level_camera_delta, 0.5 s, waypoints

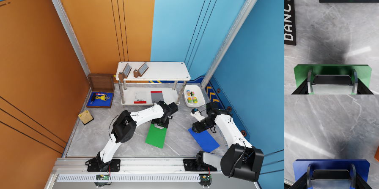R 396 765 354, -10 98 16, 91 3 42, 68. L 135 784 388, 2 99 12, 94 2 -34, 68. Camera 863, 1 76 65, 100 -1 0

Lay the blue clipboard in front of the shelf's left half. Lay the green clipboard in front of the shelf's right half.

R503512525503520497487 L553514520509466497487
